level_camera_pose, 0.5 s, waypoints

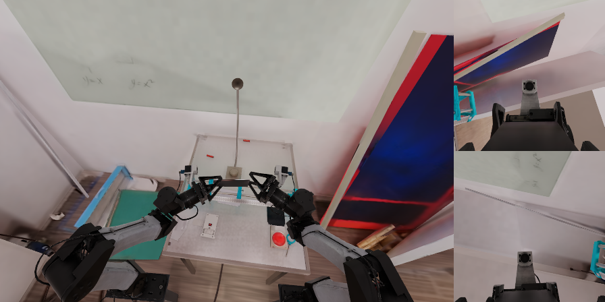R 103 611 384, -79 -8 60, 5 98 20, 94. L -18 612 371, 87 -12 48, 0 -97 -23, 78. Camera 883, 1 76 65, 100 -2 0
R526653346421492560505598520094 L495653343587488548500403477078

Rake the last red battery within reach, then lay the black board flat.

R527652347422490562506597523095 L495652343587487548499403476065
